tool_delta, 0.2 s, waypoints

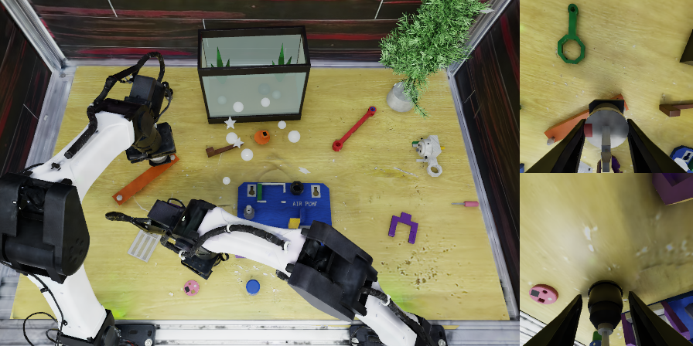R -101 839 177, -1 100 0, 48 1 88, 62. L -240 780 415, -7 97 25, 96 0 28, 51. Camera 857, 1 91 42, 100 -1 0

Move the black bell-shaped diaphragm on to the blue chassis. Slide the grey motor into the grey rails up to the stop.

R501500498500500500501 L501499499500500500488
